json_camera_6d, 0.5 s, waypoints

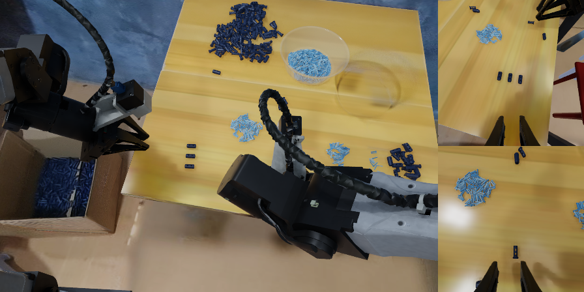R 105 53 546, 6 -20 98, 100 5 -5, 26. L -135 -9 537, 73 27 62, 11 85 -51, 19. Camera 557, -1 -44 -90
{"right": {"position": [0.105, 0.053, 0.546], "rotation": [0.038, -0.980, -0.198, 0.998, 0.049, -0.049], "gripper": 0.026}, "left": {"position": [-0.135, -0.009, 0.537], "rotation": [0.669, -0.442, -0.597, 0.112, 0.855, -0.506], "gripper": 0.019}}

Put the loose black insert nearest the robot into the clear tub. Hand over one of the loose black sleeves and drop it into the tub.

{"right": {"position": [0.104, 0.047, 0.546], "rotation": [0.048, -0.972, -0.232, 0.996, 0.064, -0.059], "gripper": 0.025}, "left": {"position": [-0.106, 0.002, 0.555], "rotation": [0.615, -0.326, -0.718, -0.056, 0.890, -0.452], "gripper": 0.018}}
